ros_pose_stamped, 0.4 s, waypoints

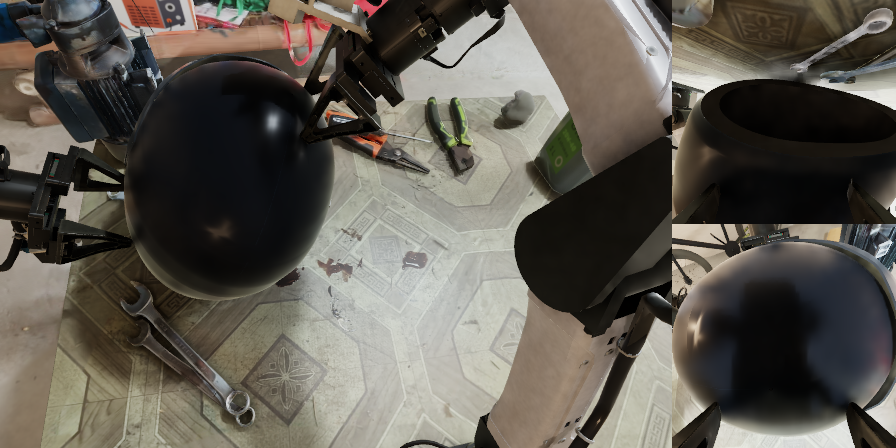R 370 -65 265, 0 69 -72, 97 -19 -18, 88. L 363 172 114, -2 -90 -45, 99 3 -12, 88. Camera 57 -2 552, 50 -18 -85, -18 -98 10
right_pose: {position: {x: 0.3699, y: -0.0651, z: 0.2648}, orientation: {x: -0.737, y: -0.564, z: -0.226, w: 0.296}}
right_gripper: {position: 0.0882}
left_pose: {position: {x: 0.3634, y: 0.1721, z: 0.1143}, orientation: {x: 0.569, y: 0.632, z: -0.401, w: 0.342}}
left_gripper: {position: 0.0883}

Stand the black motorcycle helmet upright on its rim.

right_pose: {position: {x: 0.3680, y: -0.0590, z: 0.2669}, orientation: {x: -0.731, y: -0.567, z: -0.228, w: 0.304}}
left_pose: {position: {x: 0.3590, y: 0.1482, z: 0.1103}, orientation: {x: 0.593, y: 0.633, z: -0.385, w: 0.316}}
left_gripper: {position: 0.0880}
